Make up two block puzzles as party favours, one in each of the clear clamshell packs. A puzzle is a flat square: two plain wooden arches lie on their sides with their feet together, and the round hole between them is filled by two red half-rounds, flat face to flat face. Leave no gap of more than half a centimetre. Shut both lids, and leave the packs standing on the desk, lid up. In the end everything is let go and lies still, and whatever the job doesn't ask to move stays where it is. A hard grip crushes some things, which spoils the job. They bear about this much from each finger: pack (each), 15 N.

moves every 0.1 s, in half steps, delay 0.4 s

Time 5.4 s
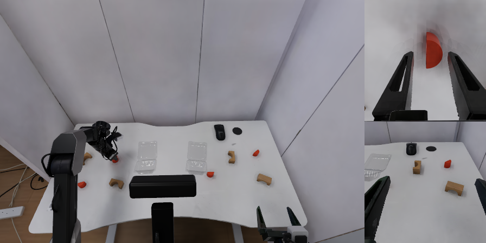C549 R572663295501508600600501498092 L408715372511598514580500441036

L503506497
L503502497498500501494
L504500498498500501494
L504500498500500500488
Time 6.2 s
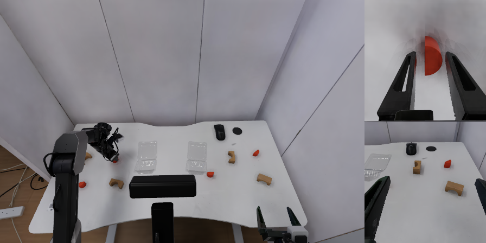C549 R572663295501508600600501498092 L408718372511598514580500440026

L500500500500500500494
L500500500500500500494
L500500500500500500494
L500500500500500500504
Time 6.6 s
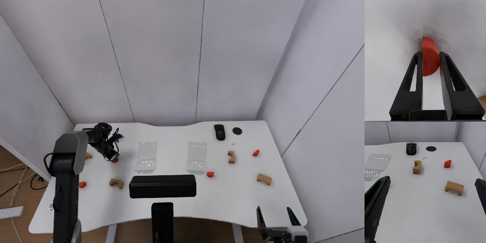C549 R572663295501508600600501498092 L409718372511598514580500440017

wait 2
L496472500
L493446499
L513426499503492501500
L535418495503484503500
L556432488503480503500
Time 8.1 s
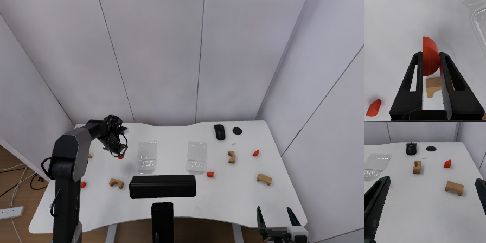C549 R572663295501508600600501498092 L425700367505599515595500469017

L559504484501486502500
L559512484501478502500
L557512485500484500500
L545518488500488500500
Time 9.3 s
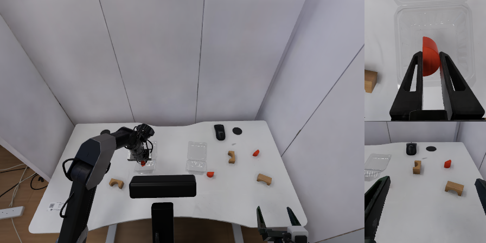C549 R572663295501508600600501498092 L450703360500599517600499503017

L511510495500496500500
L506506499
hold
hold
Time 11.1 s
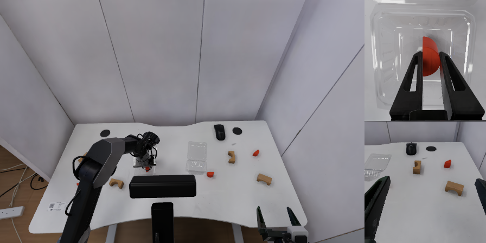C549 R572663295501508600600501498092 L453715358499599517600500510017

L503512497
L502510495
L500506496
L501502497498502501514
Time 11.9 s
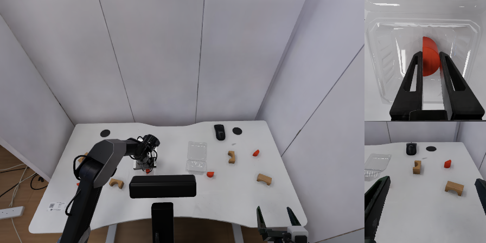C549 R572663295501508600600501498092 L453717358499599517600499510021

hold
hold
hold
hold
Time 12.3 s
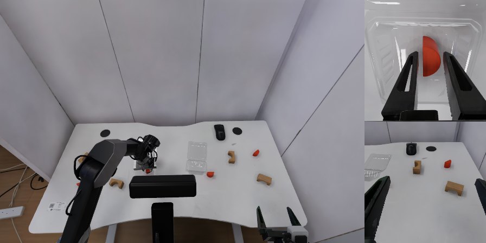C549 R572663295501508600600501498092 L453718357499599516600500509026

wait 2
L503486501502498499500
L503472501
L500456500
L499444503504502498500
L472460491499508498540
L446480478496512500540
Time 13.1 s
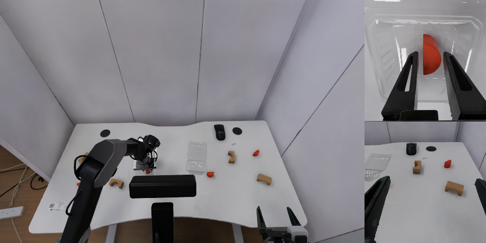C549 R572663295501508600600501498092 L453717356498599515600500509026

L431492474494508501535
L429494475494510501516
L428496473494512501506
L432496476496510500500
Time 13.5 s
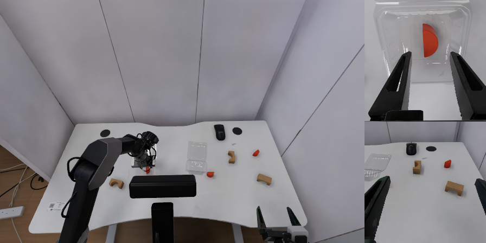C549 R572663295501508600600501498092 L450710354500599514600500502059

L431496474496510502500
L431496474496510502500
L436496476496508500500
L458496486
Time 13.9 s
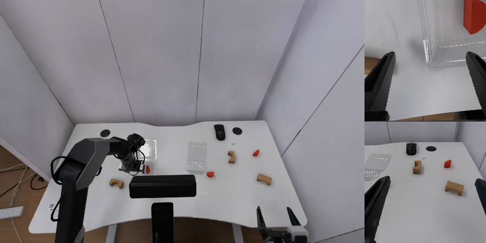C549 R572663295501508600600501498092 L437710348501600508600500491075

L465496490498502501500
L466498489497506499500
L466500487497504499500
L470500487498502501500
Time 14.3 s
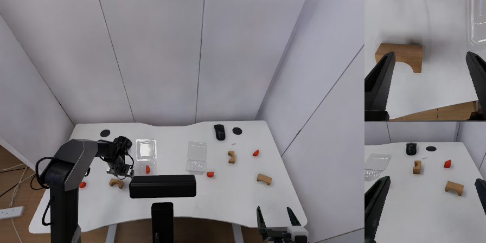C549 R572663295501508600600501498092 L426710343500600504599500484075

L477498493498502501500
L480498496
L482498495500500500500
L483498492498502501500
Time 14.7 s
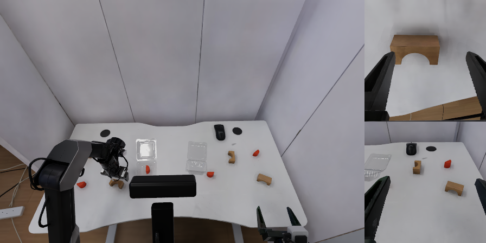C549 R572663295501508600600501498092 L421711341501600502598500478075

L481498493
L484500494
L489500494
L495498498
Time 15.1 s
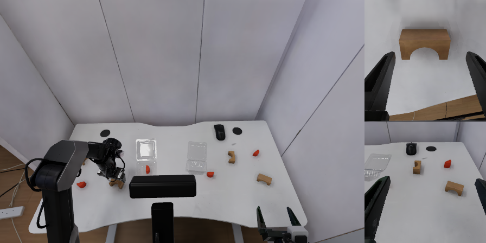C549 R572663295501508600600501498092 L419710340501600501597500476075

hold
hold
L498512501500500500500
L501522502501500502500
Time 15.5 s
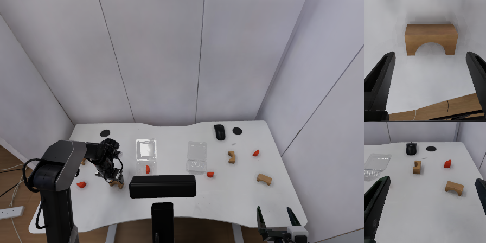C549 R572663295501508600600501498092 L417711339500600500597500476075

L502524499
L501524497
L499520498
L499516498
L499516498
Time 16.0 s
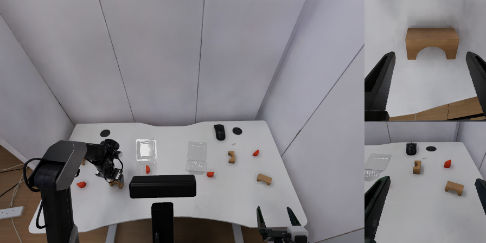C549 R572663295501508600600501498092 L417713340500600501597500476075

L499518498
L499516498
L499512498
L499506498
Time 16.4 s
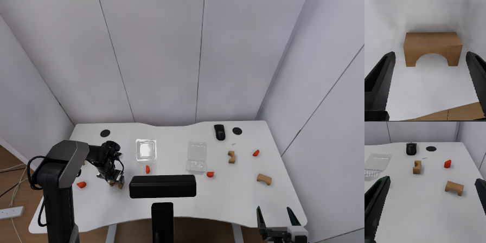C549 R572663295501508600600501498092 L417716340500600501597500476075

L499504498499500503494
L499504498499500503494
L499502498501500502488
L500502500500500500488
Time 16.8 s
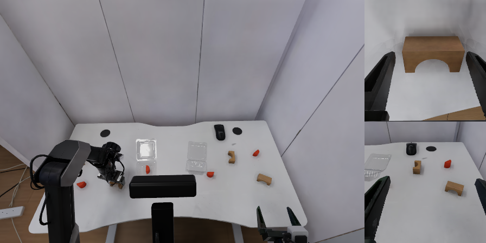C549 R572663295501508600600501498092 L417717340500600501597500476075

L500502500500500500488
L500500500500500500488
L500500500500500500488
L500500500500500500494
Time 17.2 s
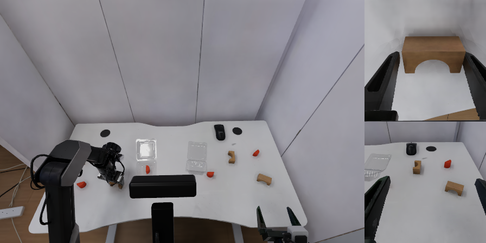C549 R572663295501508600600501498092 L417718339500600501597500476060

L500500500500500500494
L500500500500500500494
L500500500500500500504
hold
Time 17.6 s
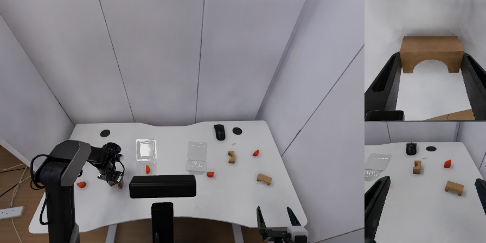C549 R572663295501508600600501498092 L417718339500600501597500476059

hold
L500472500
L501444502
L514436511504514500500
L526442519506528499500
L535462515502536499500
L540478515500538500500
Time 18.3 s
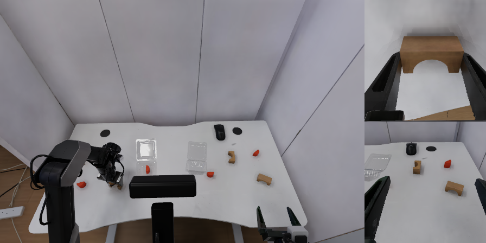C549 R572663295501508600600501498092 L417714338499600498597500476059

L542488514500540500500
L542492514500540500500
L539494513500538500500
L539496513500538500500
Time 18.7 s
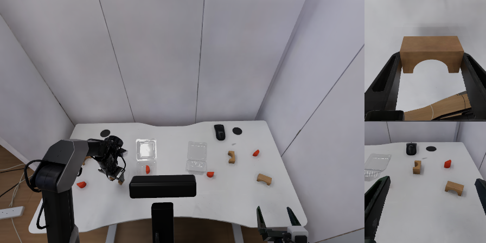C549 R572663295501508600600501498092 L422706341500600500589501454059

L541498512498540501500
L541500512498540501500
L541502512500538500500
L541502512500538500500
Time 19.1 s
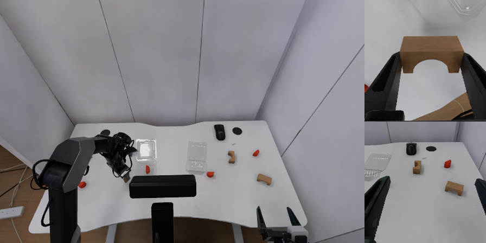C549 R572663295501508600600501498092 L430705344500600501573501431059

L541502512498538501500
L539504513498538501500
L536508512498536501500
L531510510500530500500
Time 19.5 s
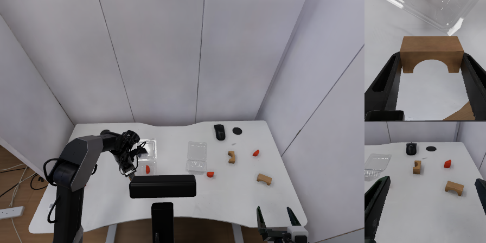C549 R572663295501508600600501498092 L438704346500600501550501414059

L527510507500524500500
L520508506498520501500
L518508505498516501500
L513508505500514500500
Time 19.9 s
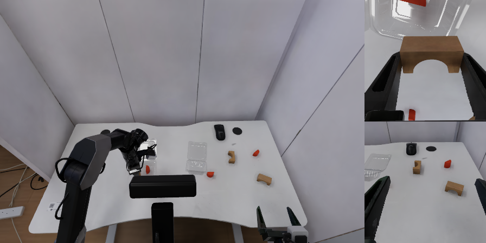C549 R572663295501508600600501498092 L445705349500600500527500404059

L512508503500514500500
L513506505500514500500
L513506505500512500500
L507504501500506500500
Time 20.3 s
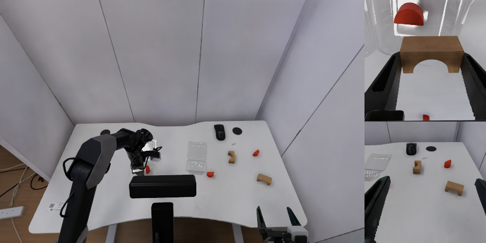C549 R572663295501508600600501498092 L448707350500600500515500401059

hold
hold
hold
L518498516498500501500
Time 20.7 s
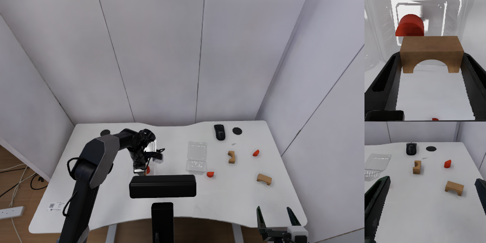C549 R572663295501508600600501498092 L450708351500600500509500400059

L535498533
L542512538497498499500
L533524529
L520524515
L505530506
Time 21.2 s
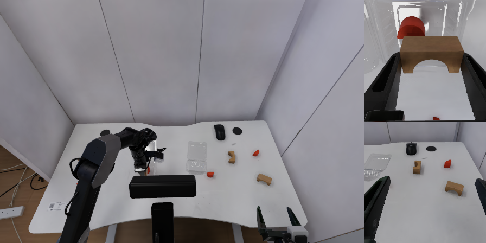C549 R572663295501508600600501498092 L453706354500600500508500400059

L495530502
L493522503502500499500
L493518499
L491514500
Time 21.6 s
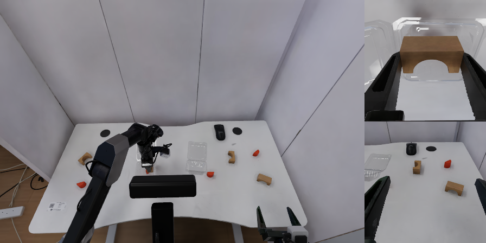C549 R572663295501508600600501498092 L457710358500600498509499400059

L493510503
L493512503
L492512502
L489510501
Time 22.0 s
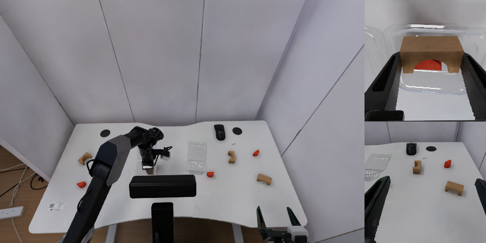C549 R572663295501508600600501498092 L457714358500600499508499400059

L491506500
L495500502
L497498503499498498514
L497498503499498498506
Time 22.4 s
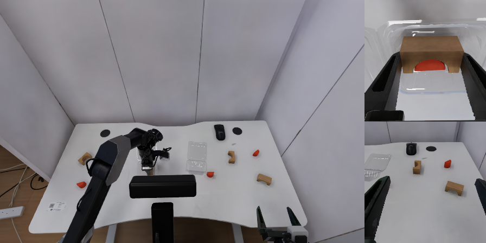C549 R572663295501508600600501498092 L456717358500600499508499400059

hold
hold
hold
hold
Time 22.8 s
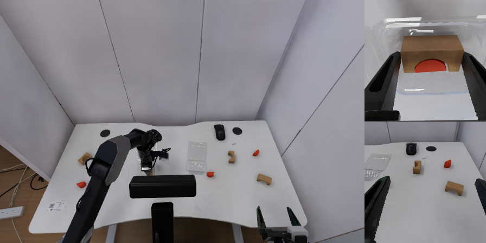C549 R572663295501508600600501498092 L455717358500600499509499400068

hold
hold
hold
hold
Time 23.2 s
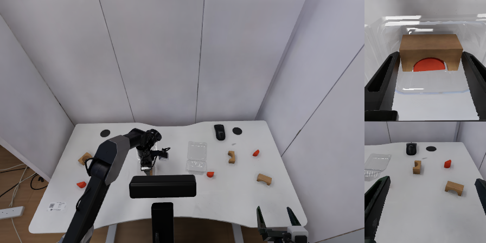C549 R572663295501508600600501498092 L455717358500600499509499400065

hold
L504488498
L505474496
L493460494502502499494
L479448497502500499494
L454462490502498499488
L433484489503498501488
L422494483503496501488
L449492490502496499488
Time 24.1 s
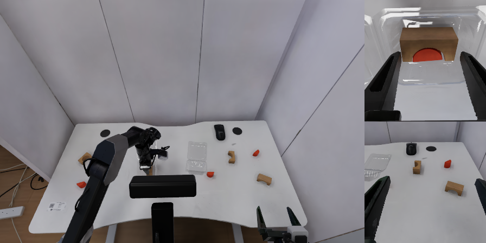C549 R572663295501508600600501498092 L454711357500600498509498400060

L449490490502496499489
L440496488502498499494
L425498479
L448496488
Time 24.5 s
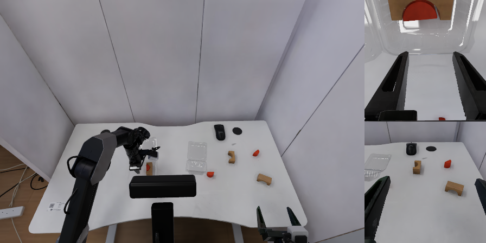C549 R572663295501508600600501498092 L441710354500600498510498401041

L449494490503494501500
L441498487
L424498482
L447496489
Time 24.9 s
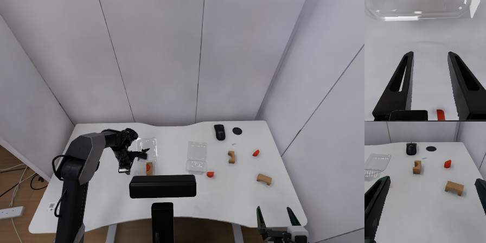C549 R572663295501508600600501498092 L430709351500600498511498401036

L448496488502494499500
L441500485
L423500480503494501500
L447498489503494501500
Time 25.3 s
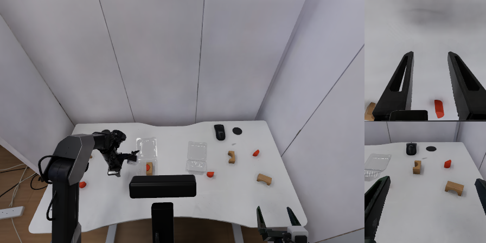C549 R572663295501508600600501498092 L419709349500600499512499401036

L448496488
L439500486502498499500
L423500480500494500500
L448500487501494502500
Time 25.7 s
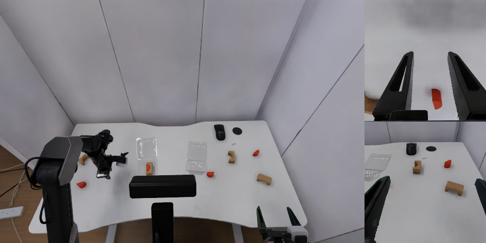C549 R572663295501508600600501498092 L407709346500600499514499401036

L448500488503494501500
L438500484
L427500480
L448500487500494500500
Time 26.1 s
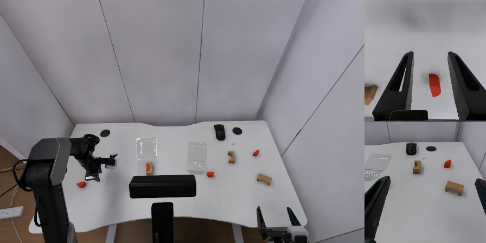C549 R572663295501508600600501498092 L396709343500600500515500401036

L457502489
L460502490
L462502489500496500500
L470504492
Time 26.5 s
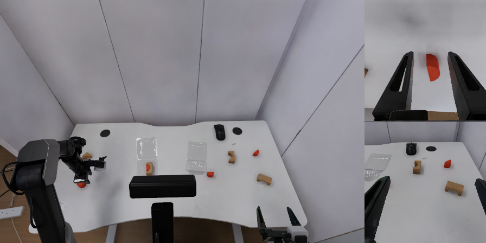C549 R572663295501508600600501498092 L386709340500600500516500401036

L477504493
L481504493
L482502495
L483502497
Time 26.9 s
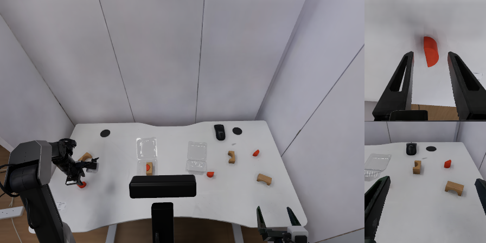C549 R572663295501508600600501498092 L379709339501600501516500401036

L483502497
L485504496498498501500
L490502498
L495502498
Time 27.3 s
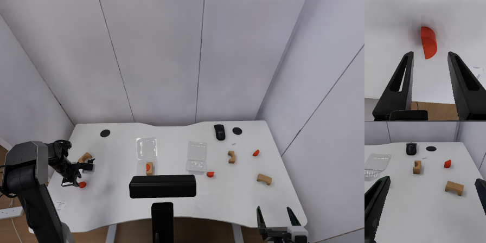C549 R572663295501508600600501498092 L376710338501600501517500401036

hold
hold
hold
hold
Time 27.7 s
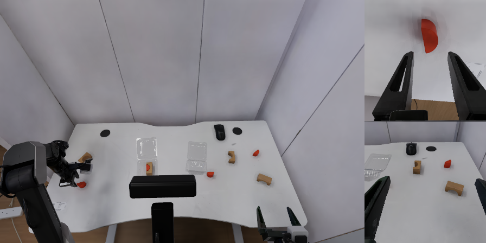C549 R572663295501508600600501498092 L374710337501600500518500402036

L504514500500488500500
L510524502501478502500
L509522500499484503500
L508520498498492501500
L505518502
L504518500500496500500
L504512500
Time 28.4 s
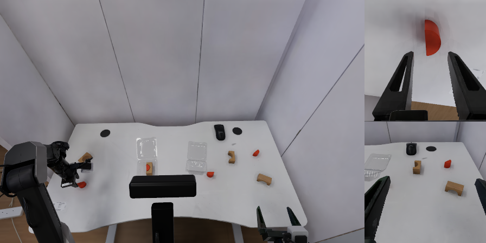C549 R572663295501508600600501498092 L374712337500600501528501404036

L504512498
L503514501
L502518499
L504512500
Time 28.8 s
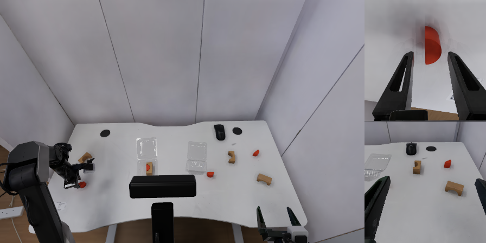C549 R572663295501508600600501498092 L375715338500600501531501405036

L504508498
L503502501500500500494
L503502501500500500494
L503502501500500500488
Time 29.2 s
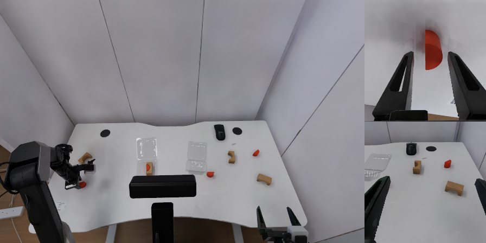C549 R572663295501508600600501498092 L375717338500600501532501405036

L503500501500500500488
L502500499500500500488
L500500500500500500489
L500500500500500500491
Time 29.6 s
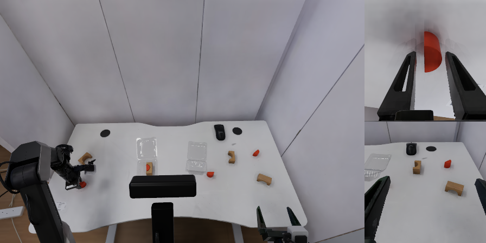C549 R572663295501508600600501498092 L375718338500600501532501405026

L500500500500500500494
L500500500500500500494
L500500500500500500504
hold
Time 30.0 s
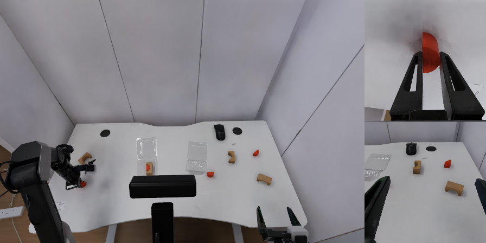C549 R572663295501508600600501498092 L375718338500600500532500405017

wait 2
L498472501
L496446500
L513438509503514503500
L532446516505526502500
L547462516503534501500
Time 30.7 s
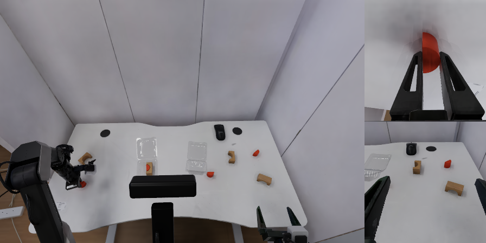C549 R572663295501508600600501498092 L376717337501600499532499405017

L551474516503538501500
L555482514503538501500
L555484514500538500500
L556488512500540500500
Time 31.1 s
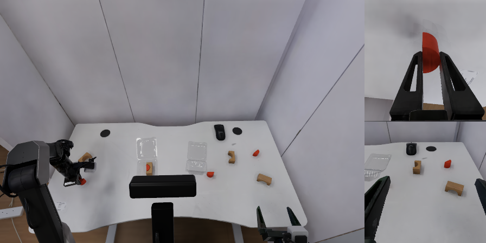C549 R572663295501508600600501498092 L380708338500600500518500402017

L555490514501540502500
L554494513500540500500
L556496512500538500500
L556496512498538501500
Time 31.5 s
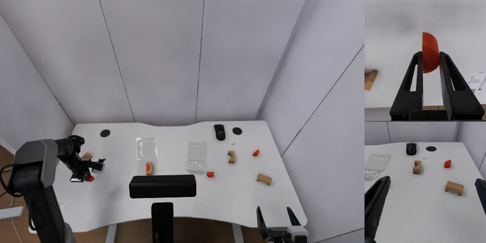C549 R572663295501508600600501498092 L391706341500600500491500400017

L556496512498540501500
L554498513500540500500
L554498513500538500500
L556498512500538500500
